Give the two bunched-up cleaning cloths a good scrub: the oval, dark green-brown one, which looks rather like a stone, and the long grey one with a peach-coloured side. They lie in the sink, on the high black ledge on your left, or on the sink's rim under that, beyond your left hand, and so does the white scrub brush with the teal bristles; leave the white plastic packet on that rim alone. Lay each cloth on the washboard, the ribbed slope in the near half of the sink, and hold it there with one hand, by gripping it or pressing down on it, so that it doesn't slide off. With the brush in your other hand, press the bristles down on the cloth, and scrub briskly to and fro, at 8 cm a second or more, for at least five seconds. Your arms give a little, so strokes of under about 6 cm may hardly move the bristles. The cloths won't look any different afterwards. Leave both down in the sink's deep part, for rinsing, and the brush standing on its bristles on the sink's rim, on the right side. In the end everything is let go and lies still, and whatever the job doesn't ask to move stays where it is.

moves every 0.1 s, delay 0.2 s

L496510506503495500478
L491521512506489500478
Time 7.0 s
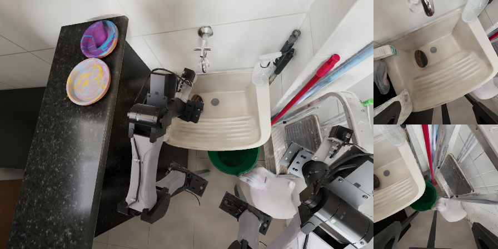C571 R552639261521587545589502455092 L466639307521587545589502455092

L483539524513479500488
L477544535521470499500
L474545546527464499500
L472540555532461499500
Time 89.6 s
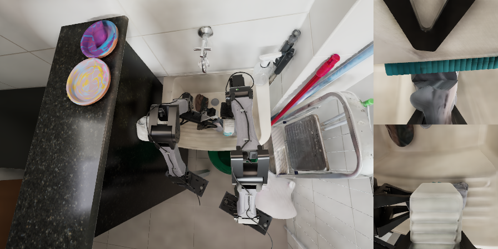C571 R499704314479598499597521490038 L486717305584550479489479403028

R499514490493498499490 L495511478489502505490
R497506450492498499490 L495511478489502506490
R496500428492498499490 L495511478489502506490
R496485445 L494511478489502506490
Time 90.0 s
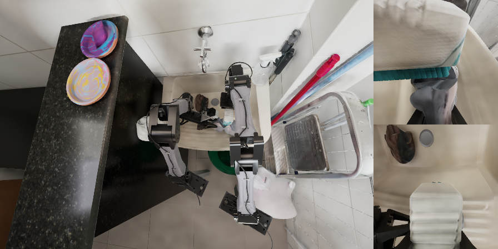C571 R499710314479597492597520489038 L486717304584550479489479403028

R496488454 L495511478490502505490
R495495461 L495511478490502505490
R497506502 L495511479490502505490
R498515540 L495510480490502505490
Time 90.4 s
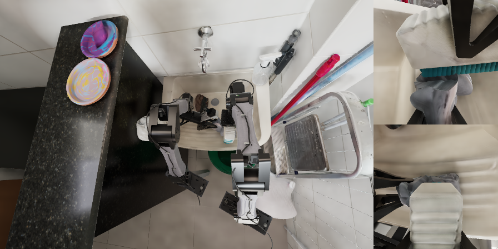C571 R499704297479597491597520489038 L486717304584550479489479403028

R499521558 L495510480490502505490
R500528552498498499490 L495511479490502505490
R501529534493498499490 L495511478490502506490
R501525529492498499490 L495511479490502506490
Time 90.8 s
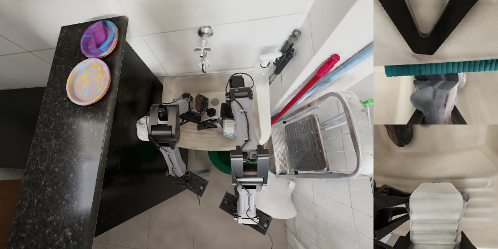C571 R499704311479598498597521490038 L486717304584550479489479403028

R498514490493498499490 L495511480490502506490
R496504448492498499490 L495510480490502506490
R495498428492498499490 L495511479490502505490
R496484445 L495511479490502506490
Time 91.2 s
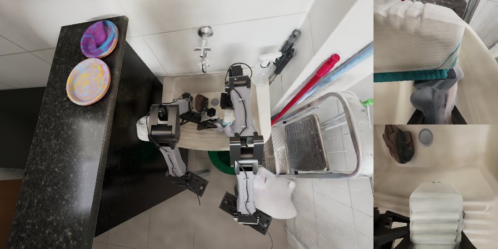C571 R499711314479597492597520489038 L486717304584550479488479403028

R495490452 L495511479490502506490
R495495460 L495511480490502506490
R496505500 L495511480490502506490
R498513539 L495511480490502506490
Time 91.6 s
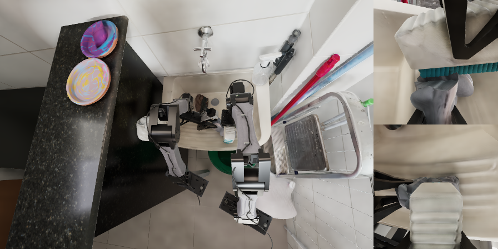C571 R499705297479597491597520489038 L486717304584550479488479403028

R499516544 L495511479490502506490
R499520525498498499490 L495511479490502506490
R499517496494498499490 L495511479490502506490
R498513493495498499490 L495511480490502506490
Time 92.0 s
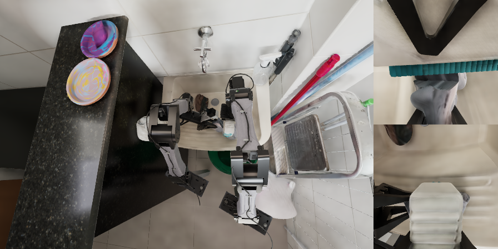C571 R499705308479598497597521490038 L486717304584550479488479403028

R498513494495498499490 L495511480490502506490
R499513494495498499490 L495511480490502506490
R499513494495498499490 L495511479490502506490
R499510495496498499490 L495511479490502506490
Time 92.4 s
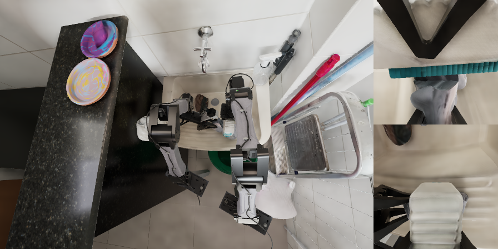C571 R499705308479598496597521489038 L486717304584550479488479403028

R499505497498498499490 L495511479490502506490
R499501498 L495511480490502506490
R499500498 L495511480490502506490
L495511480490502506490
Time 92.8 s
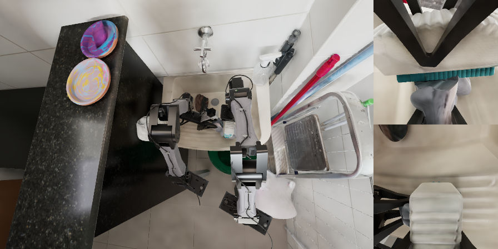C571 R498708307479598493597520489038 L486717304584550479488479403028

L495511479490502506490
L494511479490502506490
L495511480490502506490
L495511480490502506490
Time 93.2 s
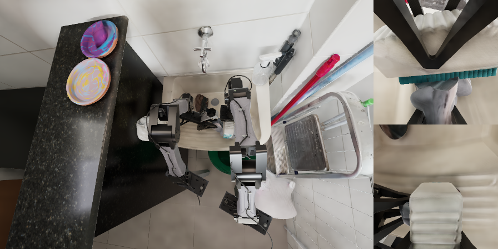C571 R498708306480598492598520490038 L486717304584550479488479403028

L495511479490502506490
R502506514 L495511479490502506490
R502512527 L495511479490502506490
R503518539 L495511480490502506490
R504519540 L495511480490502506490
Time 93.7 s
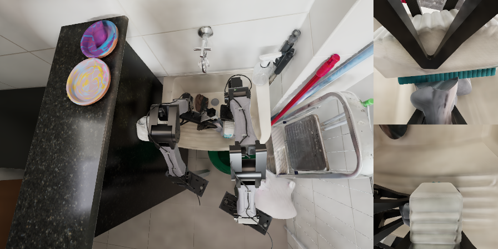C571 R498709310480598491598520491038 L486717304584550479488479403028

R502509503 L495511480490502506490
R500499464 L495511479490502506490
R499493447 L495511479490502506490
R496490444 L495511479490502506490
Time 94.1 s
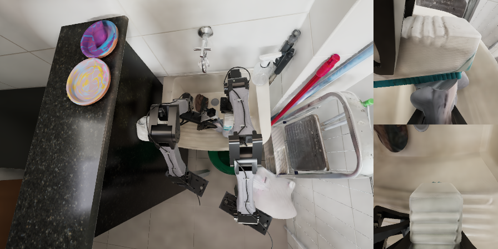C571 R499711315481598493598519491038 L486717304584550479488479403028

R495494448497501501490 L495511480490501506490
R494493449497501501490 L495511480490502506490
R496502482495501501490 L495511480490502506490
R497512518494501501490 L495510481490502506490
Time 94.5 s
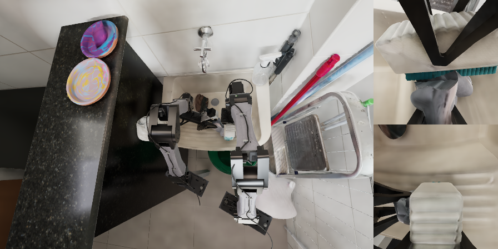C571 R499708303481598497598519492038 L486717304584550479488479403028

R498518540495501501490 L495511480490502506490
R499520546 L495511479490501506490
R500520541 L495511478489502506490
R500521542 L495511480490502505490
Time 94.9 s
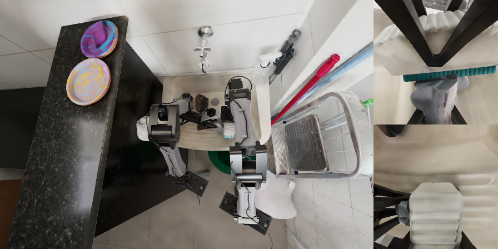C571 R499709307481598491598518491038 L486717304584550479488478403028

R499511506 L495510480491502505490
R498501467 L495511479490502505490
R497496449502501501490 L495511479490502505490
R494492446 L495510480491502506490
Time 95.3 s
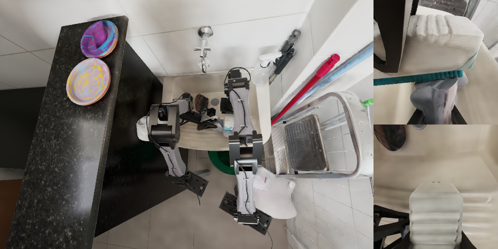C571 R499711314482598492598518491038 L486717304584550479489478403028

R493495447497501502490 L495511479490502506490
R492494446497501502490 L495511480490502506490
R494503479494501502490 L495511481490502506490
R495512517494501502490 L495511480490502506490
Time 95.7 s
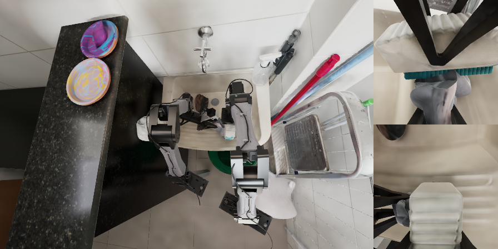C571 R500708302481598498598518492038 L486717304584550479488478403027

R497518539495501502490 L495511479490502506490
R498521546 L495511479490502506490
R498520542 L495511479490502506490
R499520544 L495511480490502506490
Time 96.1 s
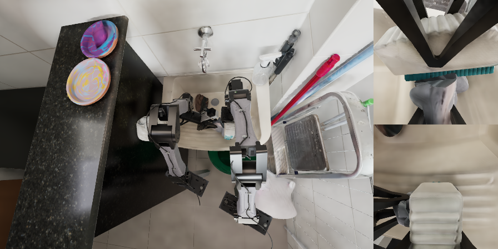C571 R499710307482598491598517491038 L486717304584550479489478403027

R498510507 L495511480490502506490
R496499467 L495511480491502506490
R495493448502501502490 L495511479490502506490
R494489442 L495511479490502506490
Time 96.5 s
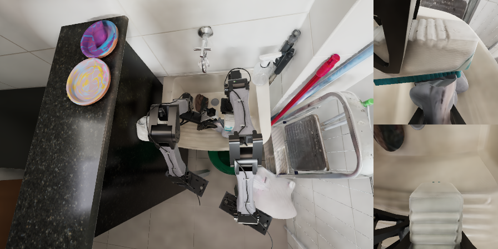C571 R500712315482598494598518491038 L486717304584550479489478403026

R493493446496501502490 L495511480491502506490
R492492448497501502490 L495511480490502506490
R494501482495501502490 L495511480490502506490
R495510519495501502490 L494511480490502506490
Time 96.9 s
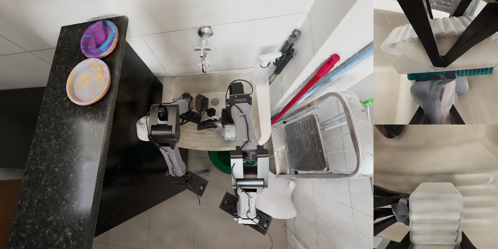C571 R500709301482598497598518492038 L486717304584550479489479403025

R496512527496501502490 L494511479490502506490
R496511519 L495511479490502506490
R496506503 L495511479490502506490
R496506502 L495511479490502506490
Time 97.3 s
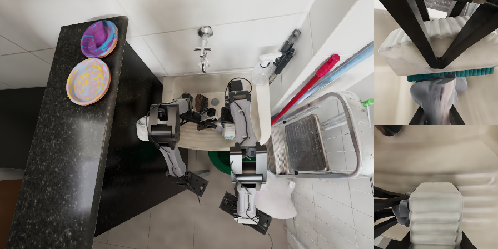C571 R499710305482598492598517491038 L486717304584550479489479403025

R496506502 L495511479490502506490
R496506502 L495511480490502506490
R496506502 L495511480490502506490
R496505502 L495511479490502506490
R496505502 L495511479490502506490
R497505502 L495511479490502506490
R497505501 L495511479490502506490
R497505501 L497507485490502505540
R497505501 L498504491490502504540
R497504500 L498505490490502504540
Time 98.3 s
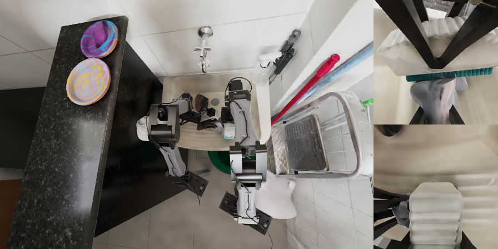C571 R499710305482598492598518491038 L486717304584550479489478403031

L500502493492501502521
L501503492493501501516
R503498497 L504501494495500499506
R504498496 L507501497497500497500
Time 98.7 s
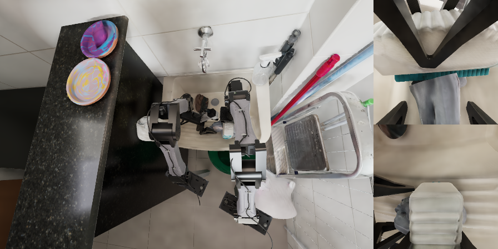C571 R497712306478597493597521491038 L484721302581553475489472405079

R504498496 L508501499498499496500
R504498496 L509501500498499496500
R504498496 L509500502499498496500
R504498496 L508499504501498495500
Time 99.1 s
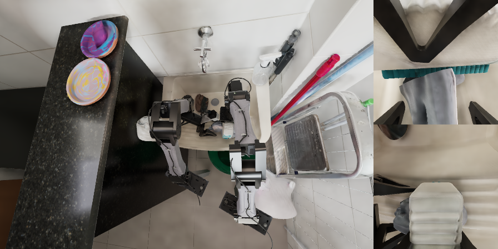C571 R497712306478597493597521490038 L484723300579554472488468406082

R503498496 L508497504501498495500
R503497497 L508496505501498495500
R503497497 L508495505500498495500
R503497497 L508495505500498495500
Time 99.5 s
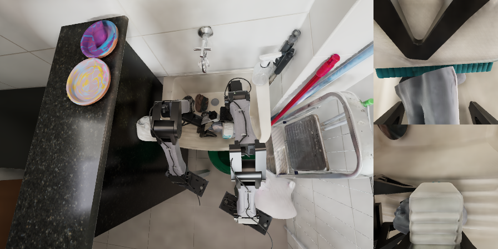C571 R497712306478597493597521490038 L484724300579554471488468406082

R502498497 L508495505500498495500
R501497497 L507494505500498495500
R501497497 L506494505500498496500
R501497497 L504494505500498497500
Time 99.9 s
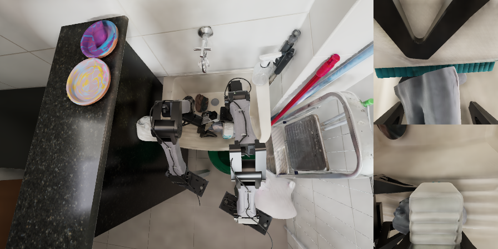C571 R497712306479597493597521490038 L485725300579554471487468406082

R501498498 L503496504
R500498498 L502497503
R499498498 L501498503
R499498499 L500499502
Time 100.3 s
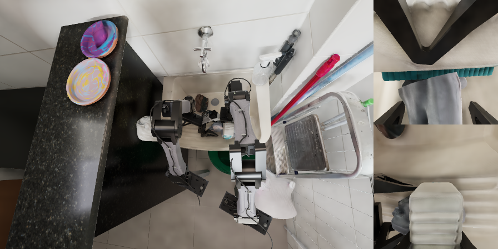C571 R498712306480598493598520490038 L486723300581551472488467406082

R499498499 L500499502
R498498500 L500499502
R498499500 L500499502
R498499501 L499499502
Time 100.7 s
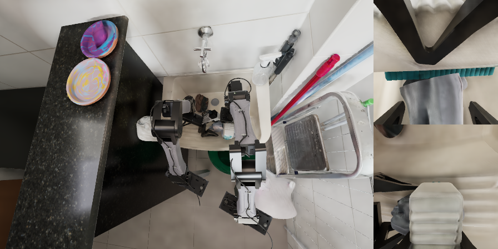C571 R498712305481598492598519490038 L486723300581551472488467406082

hold
hold
hold
hold
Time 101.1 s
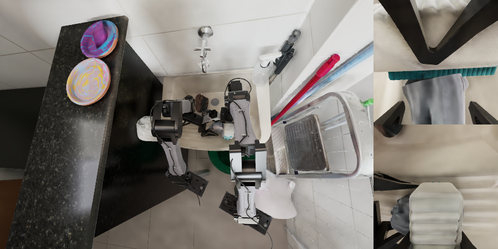C571 R498712305481598492598519490038 L486723301582551473488468406082

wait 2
L500500500501500500460
L500500500501500500460
L499500500501500500460
R499499502 L500500500501500500460
R499499502 L500500500501500500460
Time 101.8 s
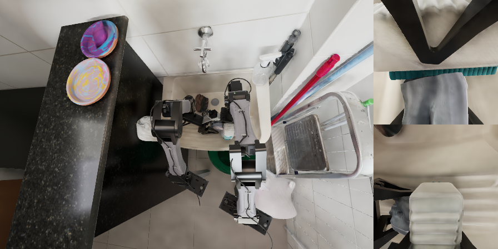C571 R498712305481598491598518490038 L486723301581551472488468406054

R499499502 L500500500501500500460
R499499502
R499499502
R499499502
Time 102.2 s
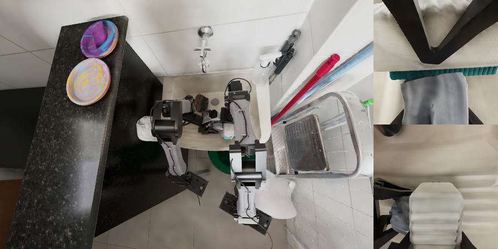C571 R498712305481598491598519490038 L486723301581551472488468406054

R499499502
R499500502
R499499502
R499500502
R499499502
R499500502
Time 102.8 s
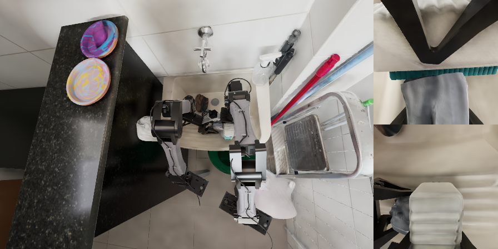C571 R498712305481598491598519490038 L486723301581551473488468406054

R499500502
R499500502
R499500502
hold
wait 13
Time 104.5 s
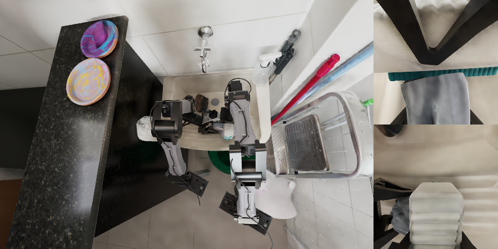C571 R498712305480598492598519490038 L486723301581551473488469406054

hold
hold
hold
hold
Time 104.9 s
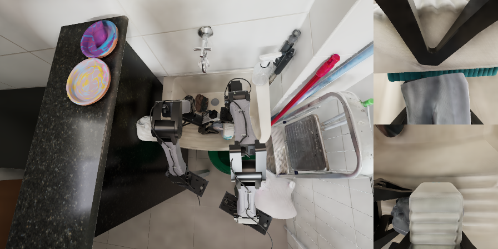C571 R498712305479598492598520490038 L486723301581551473488469406054

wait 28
R502505514 L500501499
R502510527 L500503499
R503515540 L500503499
R502523540497500500490 L500503499
R501516493494499499490 L500503499500500500460
R499504451492499500490 L500503499500500500460
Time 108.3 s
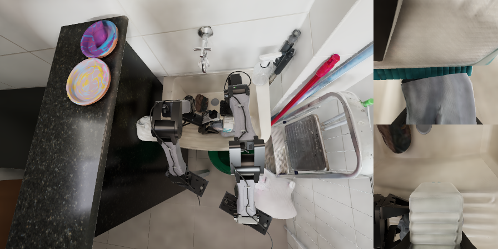C571 R498712319480598498598520491038 L486723301581551473488469406052

R498494432493499500490 L500503499500500500460
R496489432492499501490 L500502499
R494493446495499501490 L500502499
R494493455 L500502499
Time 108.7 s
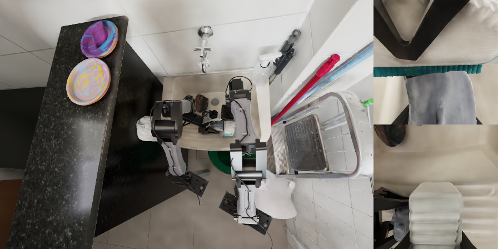C571 R499712306480598495598519490038 L486724301581552473488469406052

R495502492497499501490 L500502499
R497512529496499501490
R498519550496499501490
R499523550496500501490
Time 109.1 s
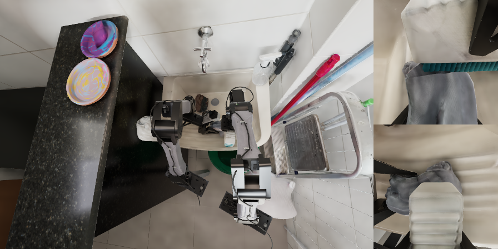C571 R499709300480598495598519491038 L486724301581552473488470405052

R500521535494500501490
R500519531494499501490
R498509492494499501490
R496500452493499501490
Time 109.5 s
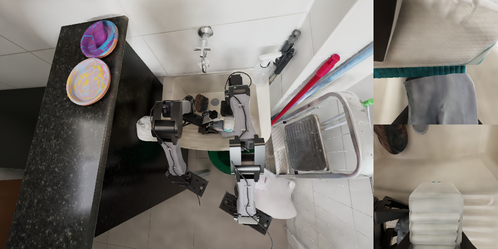C571 R499713318481598498598519491038 L486724301581552473488470405052

R496494432493499501490
R495490431492499501490
R494492449496499501490
R493493455
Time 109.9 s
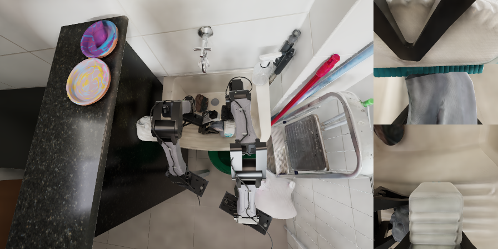C571 R499711303481598494598519490038 L486724301582551473488470405052

R494502492497499501490
R496512530496499501490
R498518551497500501490
R499523550497500501490
